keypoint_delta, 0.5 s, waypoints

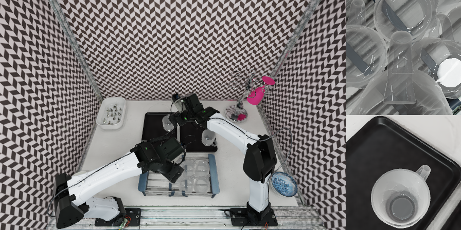R 19 684 555, -47 67 57, 77 0 64, 91. L -3 701 265, 32 93 16, 74 -14 -66, 71. Camera 887, 0 78 63, 100 0 0

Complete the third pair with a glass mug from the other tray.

R497526497517521485507520482 L500502479447515539511491490
